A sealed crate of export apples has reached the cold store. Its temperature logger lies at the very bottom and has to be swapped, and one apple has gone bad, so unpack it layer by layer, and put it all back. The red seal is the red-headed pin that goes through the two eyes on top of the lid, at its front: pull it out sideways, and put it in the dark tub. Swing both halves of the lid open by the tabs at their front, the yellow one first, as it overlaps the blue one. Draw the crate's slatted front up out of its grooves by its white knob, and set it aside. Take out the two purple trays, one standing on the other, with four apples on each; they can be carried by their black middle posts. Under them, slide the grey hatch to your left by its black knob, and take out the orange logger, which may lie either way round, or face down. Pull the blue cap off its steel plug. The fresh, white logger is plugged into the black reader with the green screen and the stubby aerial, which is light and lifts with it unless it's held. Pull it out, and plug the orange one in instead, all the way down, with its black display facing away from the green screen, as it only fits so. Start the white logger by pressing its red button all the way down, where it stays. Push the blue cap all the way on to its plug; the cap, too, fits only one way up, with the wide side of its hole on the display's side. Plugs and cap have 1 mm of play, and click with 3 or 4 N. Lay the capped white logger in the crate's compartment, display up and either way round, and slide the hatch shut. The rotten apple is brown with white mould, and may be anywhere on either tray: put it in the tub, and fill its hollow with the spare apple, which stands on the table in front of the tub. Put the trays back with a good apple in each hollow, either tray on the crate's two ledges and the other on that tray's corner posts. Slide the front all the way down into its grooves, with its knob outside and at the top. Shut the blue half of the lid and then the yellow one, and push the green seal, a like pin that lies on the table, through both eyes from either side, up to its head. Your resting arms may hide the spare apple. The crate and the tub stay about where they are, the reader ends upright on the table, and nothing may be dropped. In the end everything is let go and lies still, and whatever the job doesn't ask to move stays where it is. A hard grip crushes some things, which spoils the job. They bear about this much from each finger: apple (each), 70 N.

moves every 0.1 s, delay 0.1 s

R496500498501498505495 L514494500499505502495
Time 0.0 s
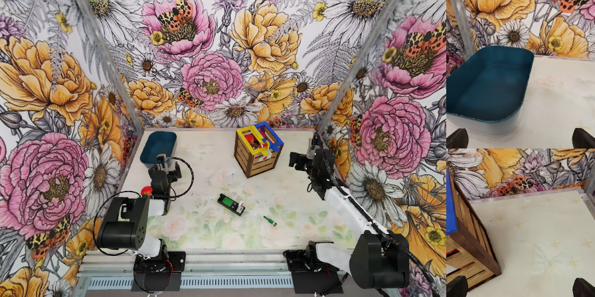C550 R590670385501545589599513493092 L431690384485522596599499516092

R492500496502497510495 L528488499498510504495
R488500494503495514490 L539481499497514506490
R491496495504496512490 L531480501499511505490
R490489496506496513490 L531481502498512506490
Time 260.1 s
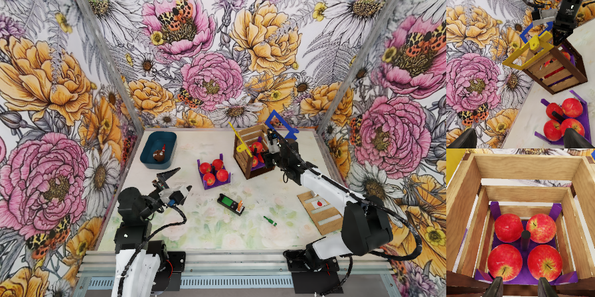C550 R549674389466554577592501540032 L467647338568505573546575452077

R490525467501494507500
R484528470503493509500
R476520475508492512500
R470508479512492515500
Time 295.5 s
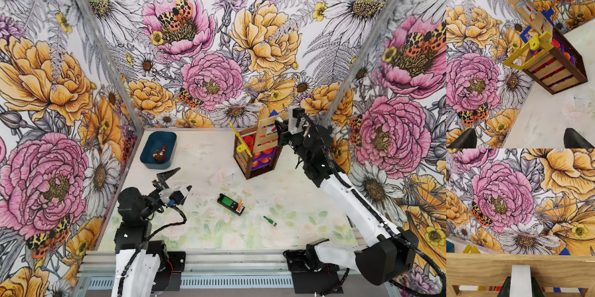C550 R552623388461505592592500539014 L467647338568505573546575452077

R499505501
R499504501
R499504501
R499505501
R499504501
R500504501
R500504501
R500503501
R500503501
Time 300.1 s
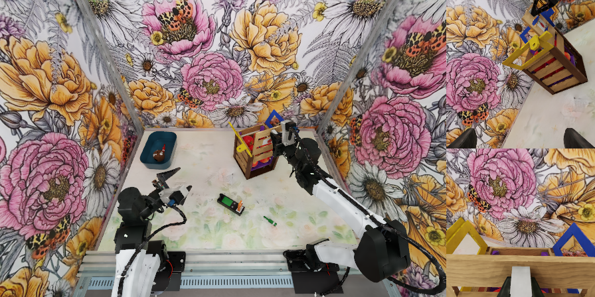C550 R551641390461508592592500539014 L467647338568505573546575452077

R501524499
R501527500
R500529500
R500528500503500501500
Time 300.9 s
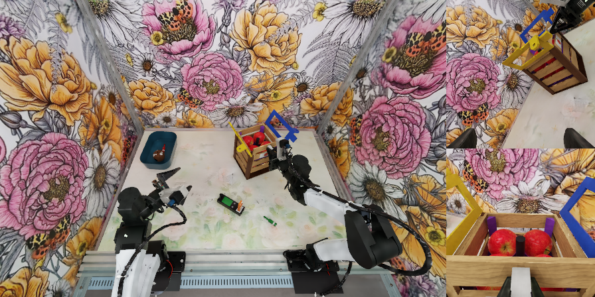C550 R552665389461511591592500539014 L467647338568505573546575452077

R500506500505500502500
R500509500505500502500
R500508500503500501500
R500505500503500501500
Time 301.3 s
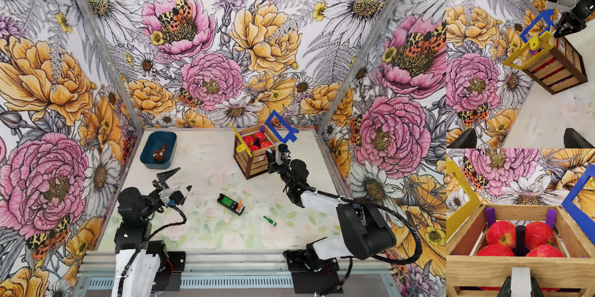C550 R552670389461509592592500539014 L467647338568505573546575452077

R500502500503500501500
R500504500503500501500
R500506500
R500506500
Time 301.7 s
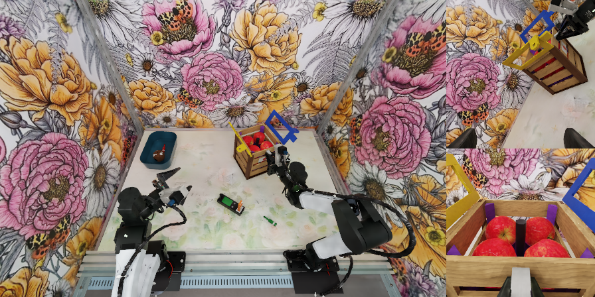C550 R552674389461508592592500539014 L467647338568505573546575452077

R500505500
R500506500
R500507500
R500507500
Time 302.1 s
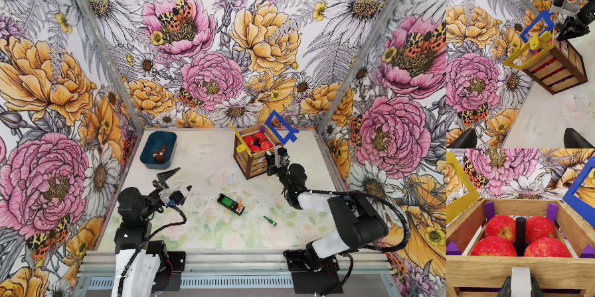C550 R552674389461505592592500539014 L467647338568505573546575452077

R500507499
R500507499
R500507499
R500507500
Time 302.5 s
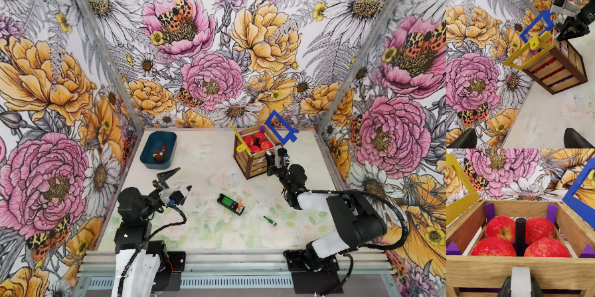C550 R552674389461504592592500539014 L467647338568505573546575452077

R500507500
R500507500
R500506500
R500506500
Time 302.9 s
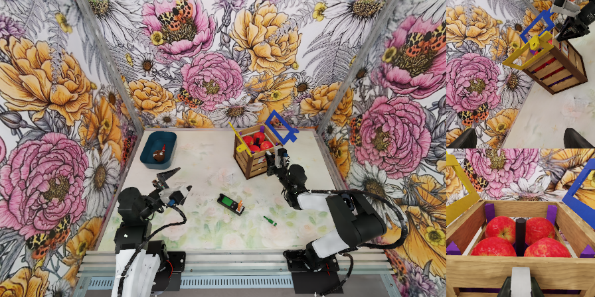C550 R552674389461504592592500539014 L467647338568505573546575452077

R500506500
R500506500
R500506500
R500506500
R500506500
R500506500
R500506500
R500505500
R500505500
R500505500
R500505499
R500505500
R500505500
R500505500
R500505500
R500505500
R500504500498500500523
R500504499499500500523
R500493500503500501513
R499474501509500503500
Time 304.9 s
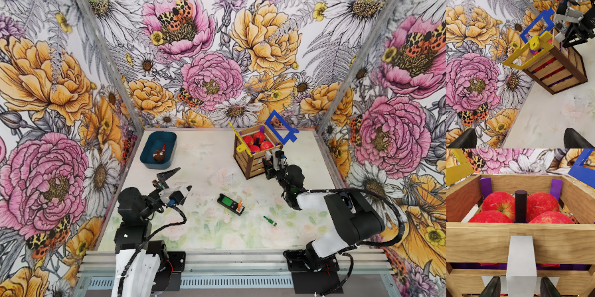C550 R552683388461516591592501539036 L467647338568505573546575452077

R498468502512500504500
R499468502511500504500
R504468490511500504500
R510471477510500503500
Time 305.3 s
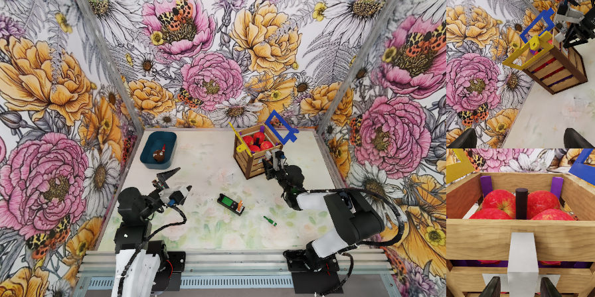C550 R552682388461514591592501539036 L467647338568505573546575452077

R521475474508498502500
R529482478505497501500
R537479493504496500500
R539478500502494498500
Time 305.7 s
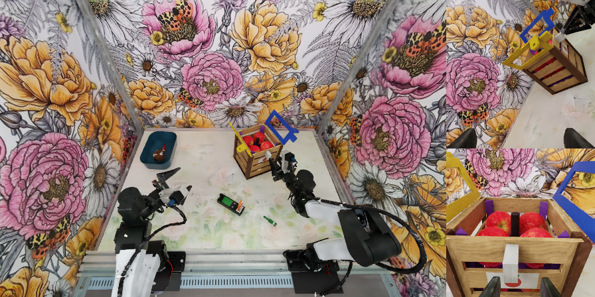C550 R559671382461503592592499539036 L467647338568505573546575452077

R536474507500495500500
R531467512499496503500
R521472512498495506500
R514484509496496508500
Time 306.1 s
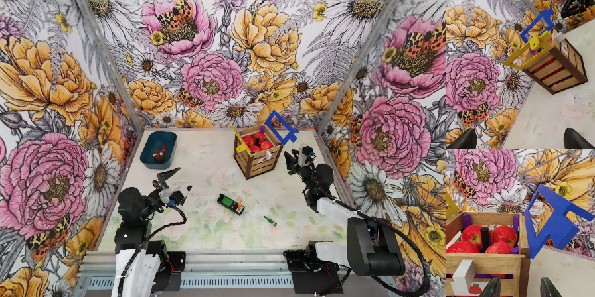C550 R574661385463500593593498537036 L467647338568505573546575452077

R509496506494496508500
R507500506493496508500
R508499507495497507500
R508499508495498507500
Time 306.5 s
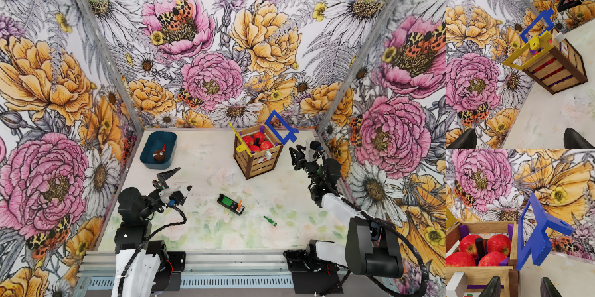C550 R578657386461499592592504539036 L467647338568505573546575452077

R507500508495499506500
R507499507496499506500
R508498507497499506500
R507500506497499505500
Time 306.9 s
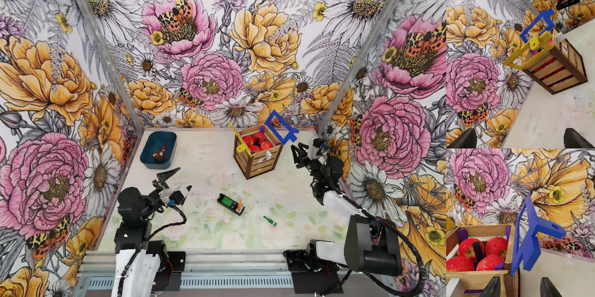C550 R580656388461500592592508539036 L467647338568505573546575452077

R504501506497499504500
R502500504498499503500
R502500504498499503500
R502501504498499502500
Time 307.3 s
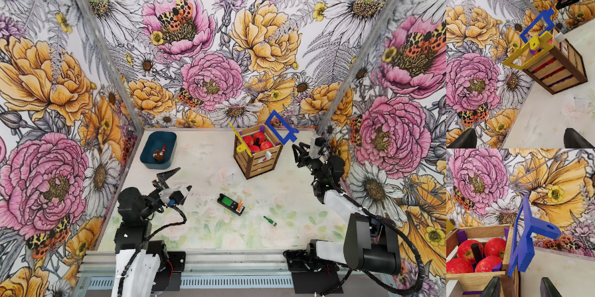C550 R581656388461500592591510539036 L467647338568505573546575452077

R502501504498499502500
R502501503
R501501501
hold
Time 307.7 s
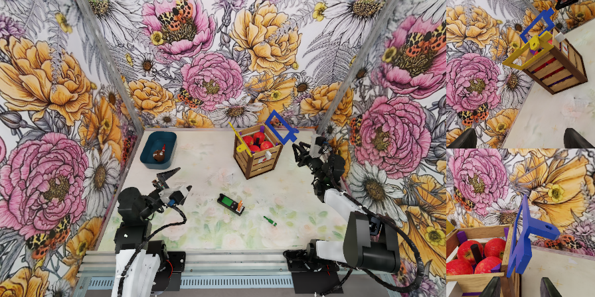C550 R581656389460501592591513540036 L467647338568505573546575452077

hold
hold
hold
R497498510
R493497519501501500500
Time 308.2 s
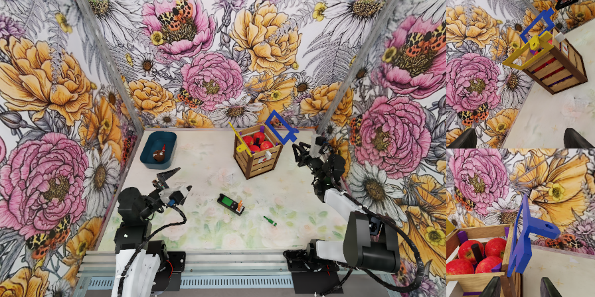C550 R581656390460501592591513540036 L467647338568505573546575452077

R491497522
R490498519502501499500
R491495510505501494500
R493492503507502490500
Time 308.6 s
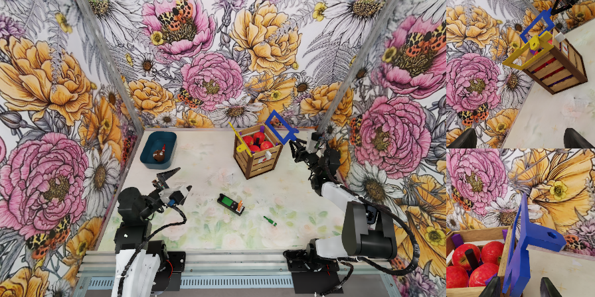C550 R579657396459503591591514540036 L467647338568505573546575452077

R490490498510502483500
R487489495513502478500
R485488493514501474495
R485488491515502472495
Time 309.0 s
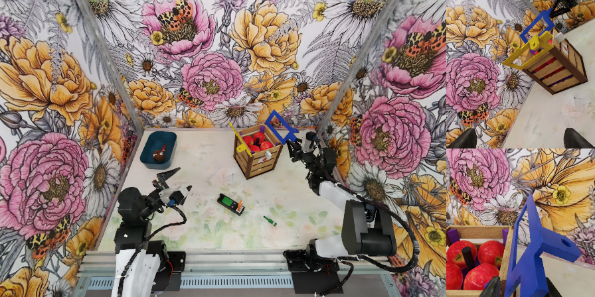C550 R575657396459502591591496541035 L467647338568505573546575452077

R486491490515502471490
R485495489515502470490
R486501489514502470490
R487506489513502470494
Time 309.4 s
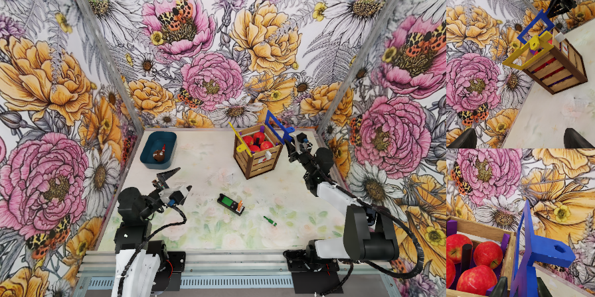C550 R570654394459500591586467539021 L467647338568505573546575452077

R488508489513503471500
R489508489513503471500
R489506489515503471500
R491504490516503471500
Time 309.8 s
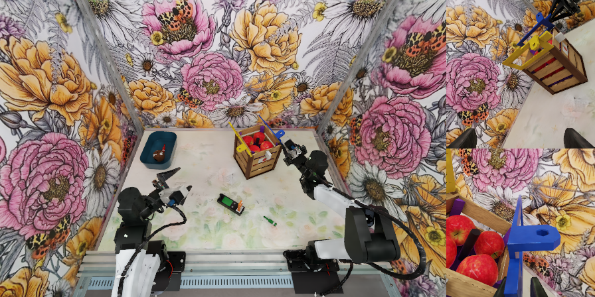C550 R565659393459503591574442535018 L467647338568505573546575452077

R492504491517503471500
R492504491517502471500
R493506492517502471500
R494509493516502471500
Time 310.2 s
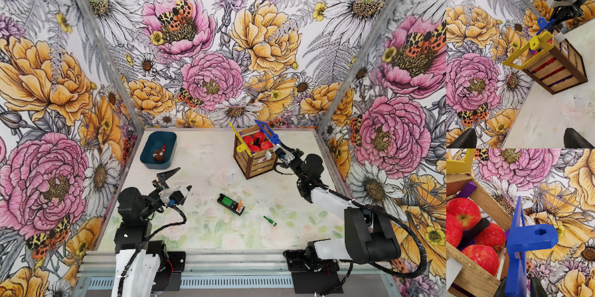C550 R562661391459502591555421527018 L467647338568505573546575452077

R495512494516502471500
R496514495515502471500
R497513495514502473500
R498510495514502476500
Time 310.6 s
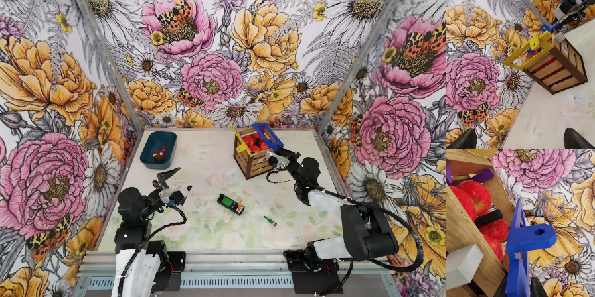C550 R561666390459503591532407517018 L467647338568505573546575452077

R501504492511502483500
R502501488508502490500
R506498481506501494500
R508496474505501497500
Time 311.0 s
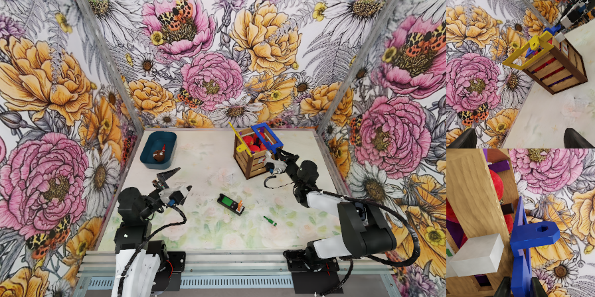C550 R561669389460503592521403512018 L467647338568505573546575452077

R504493472503501502518
R498493475500500507518
R489495480495500514510
R483499483490500520500
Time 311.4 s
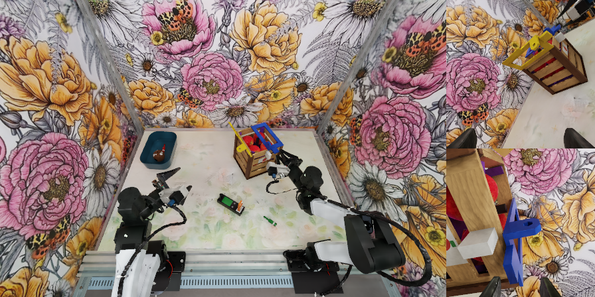C550 R561665382460498592525403509036 L467647338568505573546575452077

R479501484487500524500
R481501486486502526500
R482499487486503527500
R483497488486503528500
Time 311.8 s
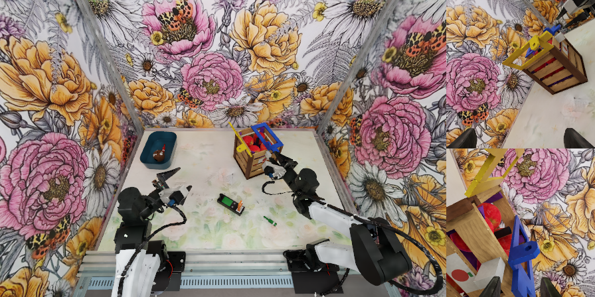C550 R552664377457500590545413521036 L467647338568505573546575452077

R484494489487504528500
R484490490488504529500
R484486490489504529500
R484485490489504529500
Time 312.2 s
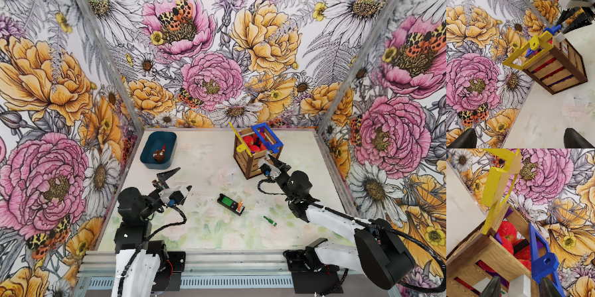C550 R545663374457502590562428531036 L467647338568505573546575452077

R484485490489504529500
R484486490489504529500
R492489493492504522500
R494490494493504520500
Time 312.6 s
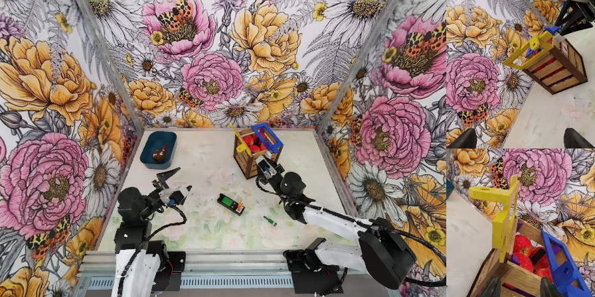C550 R538660371457502590578450538036 L467647338568505573546575452077

R494491495493504519500
R490490493494503519500
R493491495496502514500
R496494496496503512500
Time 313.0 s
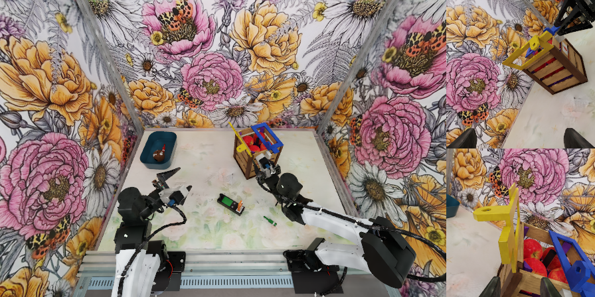C550 R534658369458501591586467540036 L467647338568505573546575452077

R496496497496503511500
R494496496496502511500
R493496496496501510500
R494496496496501510500
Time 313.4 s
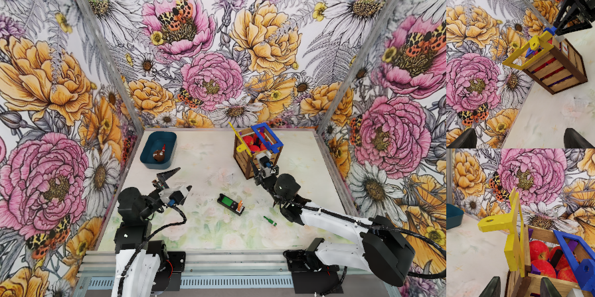C550 R532657368459500591589479540036 L467647338568505573546575452077

R494496496496501509500
R496497497497502507500
R498499498498502504500
hold
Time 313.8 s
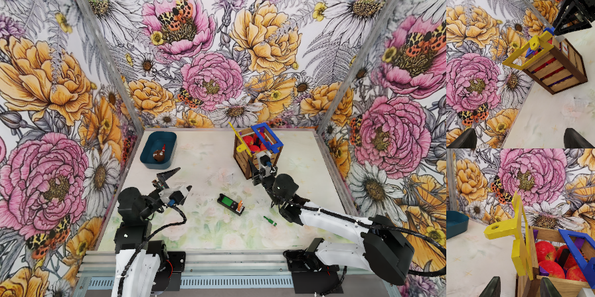C550 R531656368459501591591486540036 L467647338568505573546575452077

hold
hold
R500498499
hold
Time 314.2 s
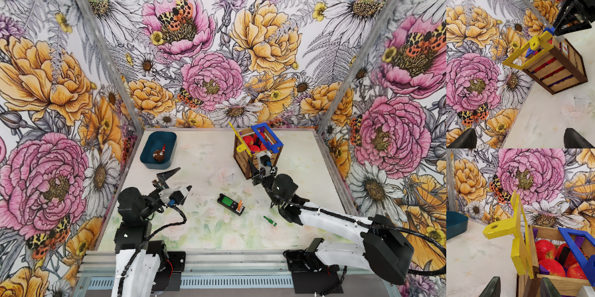C550 R531656368460501592591487540036 L467647338568505573546575452077

hold
hold
hold
R496500508
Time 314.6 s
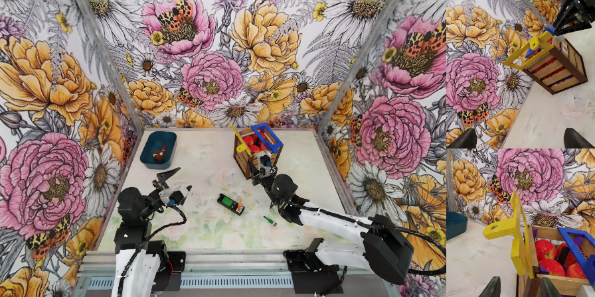C550 R531656368461501592591487539036 L467647338568505573546575452077

R492501517
R490501522
R492498521501499502500
R499493514501499506500
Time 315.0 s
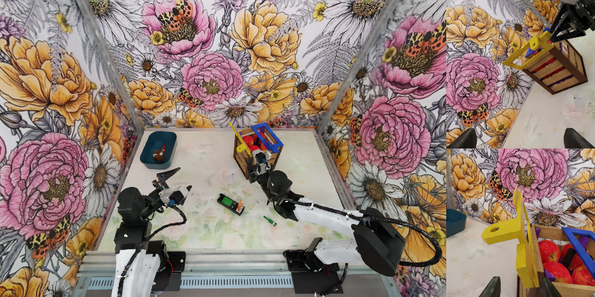C550 R528658372461504592591486539036 L467647338568505573546575452077

R502490508500498510500
R507490505497498516500
R510490506495498521500
R513489506493498525495
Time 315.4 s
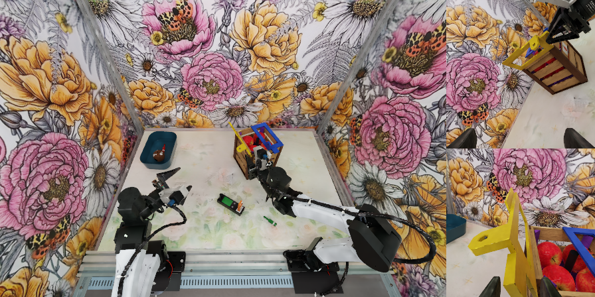C550 R529658375461503592592495539036 L467647338568505573546575452077

R514489505492498527495
R515490504492498528490
R516492503491498528490
R515496503491498528490
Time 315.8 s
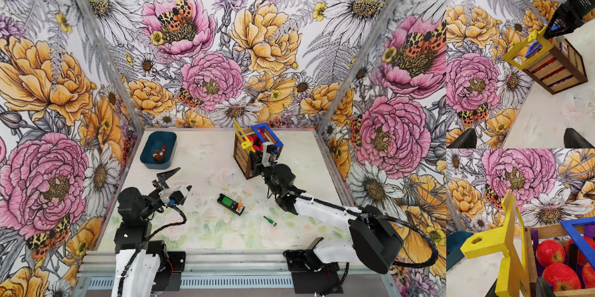C550 R533656378461502592590521537026 L467647338568505573546575452077

R514500502490498527494
R514504501490497527500
R514506501490497527500
R514508500490497527500
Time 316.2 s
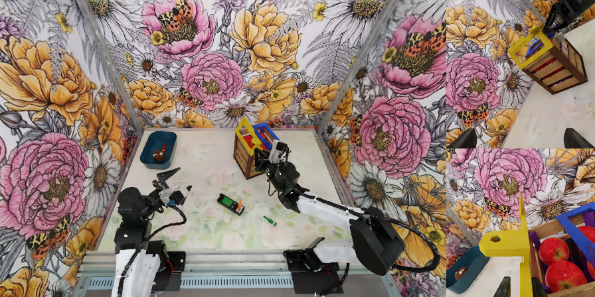C550 R537656381462501592582547533018 L467647338568505573546575452077

R512507500490497527500
R511508499491497528500
R510509499491497528500
R509512499491497527500
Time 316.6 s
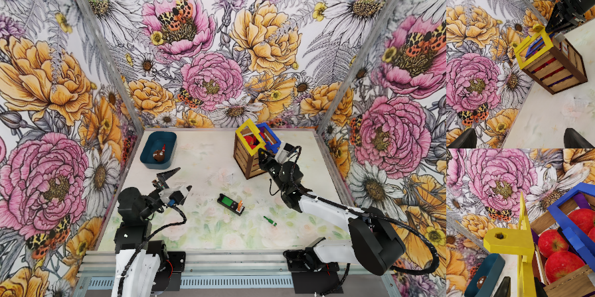C550 R542658382462502592566570526018 L467647338568505573546575452077

R508513500491497527500
R507515501491497527500
R506516500491497527500
R504516499491497527500
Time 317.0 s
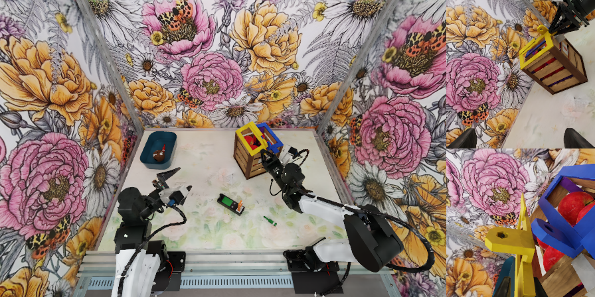C550 R545663383462502592543589516018 L467647338568505573546575452077

R503514498491497527500
R503510496494498521500
R503506495497498515500
R506502489499498509500
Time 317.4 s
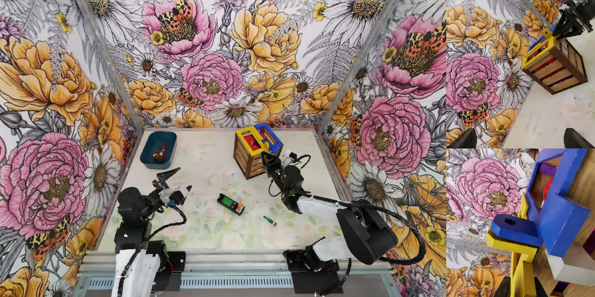C550 R545667383461502592523597507018 L467647338568505573546575452077

R508501484501498505500
R511501477
R512497475502499500500
R510497480
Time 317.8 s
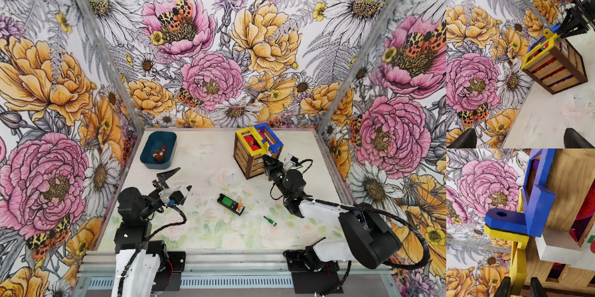C550 R547668379460501592518598507018 L467647338568505573546575452077

R507503482500498494518
R505511484497497488518
R504516483496496485510
R503515487497497487500
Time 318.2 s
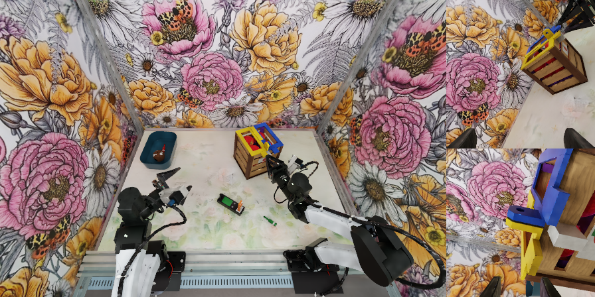C550 R549664375459499591520598509035 L467647338568505573546575452077

R503518488496497486500
R503521488496497485500
R503518487496496484500
R502516486497496484500
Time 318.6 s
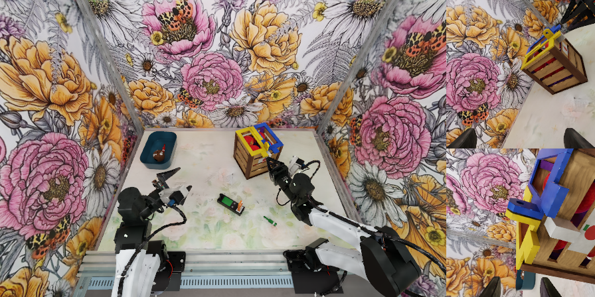C550 R549665372458505590528596508035 L467647338568505573546575452077

R502516488497496485500
R502515491498497488500
R501512494498497491500
R501509496499498494500
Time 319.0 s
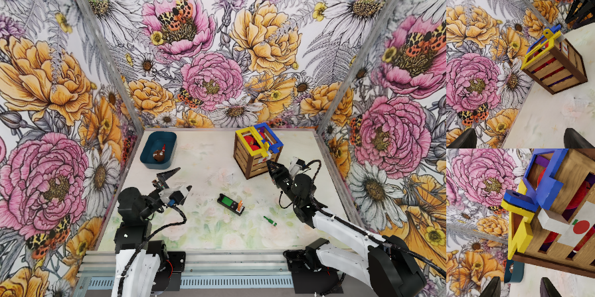C550 R550667370457511589537593507035 L467647338568505573546575452077

R501506496500498495500
R501503497501498496500
R500502497501498497500
R501502498501499498500
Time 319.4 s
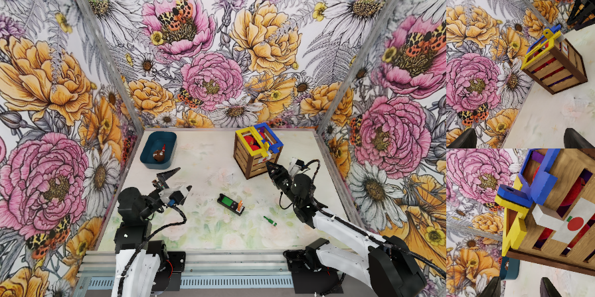C550 R549668369456513589540591506035 L467647338568505573546575452077

R502503498
R502504499
R502504499
R501503499
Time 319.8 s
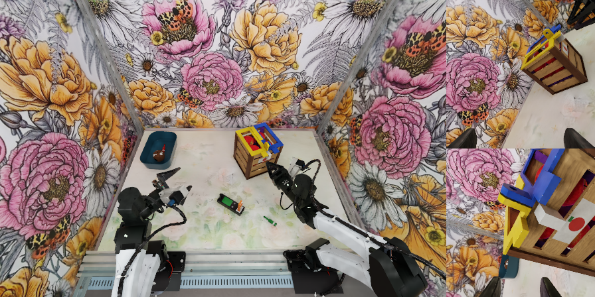C550 R550668369455513588541591507035 L467647338568505573546575452077

R500502500
hold
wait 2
R502505492500495494500
R503510484499490487500
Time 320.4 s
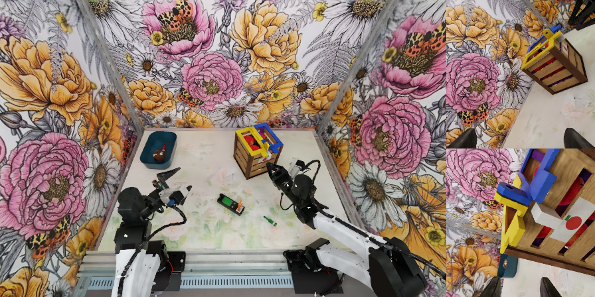C550 R550669368455514588542590507035 L467647338568505573546575452077

R504515478499485481500
R502519474497482478500
R500526472495481476500
R499530470494480476500
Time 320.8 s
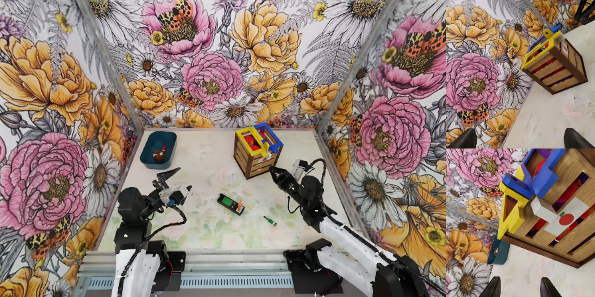C550 R553670363449519584554583514035 L467647338568505573546575452077

R499529470494479476500
R500526470495479476500
R500523470495479476500
R500517470497479477500
